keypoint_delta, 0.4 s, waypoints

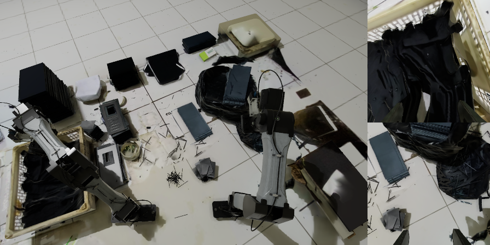R 246 669 377, -1 89 46, 100 -1 4, 49. L -616 772 323, -42 90 -14, -5 13 99, 66. Camera 987, -2 87 50, 100 2 0

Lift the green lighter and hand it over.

R500500500496500500504500501 L480493444516508487509501499
